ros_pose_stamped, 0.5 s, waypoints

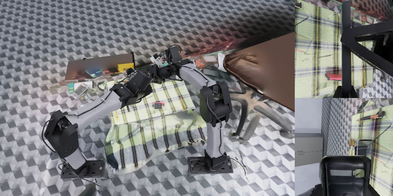R 422 -10 166, 4 87 -49, 13 -49 -86, 54. L 349 -9 181, 58 -30 -76, 23 -83 50, 10. Camera -103 -17 950, 46 0 -89, -3 -100 -2
right_pose: {position: {x: 0.4219, y: -0.0097, z: 0.1661}, orientation: {x: -0.861, y: -0.048, z: -0.052, w: 0.504}}
right_gripper: {position: 0.0540}
left_pose: {position: {x: 0.3492, y: -0.0092, z: 0.1808}, orientation: {x: 0.918, y: 0.188, z: 0.271, w: 0.219}}
left_gripper: {position: 0.0097}

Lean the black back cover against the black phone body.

right_pose: {position: {x: 0.4220, y: -0.0098, z: 0.1662}, orientation: {x: -0.861, y: -0.048, z: -0.052, w: 0.504}}
right_gripper: {position: 0.0761}
left_pose: {position: {x: 0.3471, y: -0.0096, z: 0.1798}, orientation: {x: 0.920, y: 0.185, z: 0.267, w: 0.219}}
left_gripper: {position: 0.0000}
